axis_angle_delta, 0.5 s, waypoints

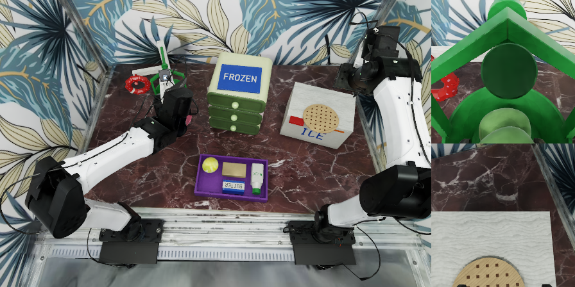R 388 -369 287, 60 -19 -77, -30 -95 -1, 50. L 381 177 244, 91 24 -35, 25 -97 -2, 41. Camera -127 11 844, 48 3 -88, 1 -100 -2

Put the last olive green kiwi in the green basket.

right position: 0.0 0.0 0.0; gripper: 5.0
left position: 0.3 -0.2 0.2; rotation: -0.40 -0.58 -0.70 0.9; gripper: 3.8
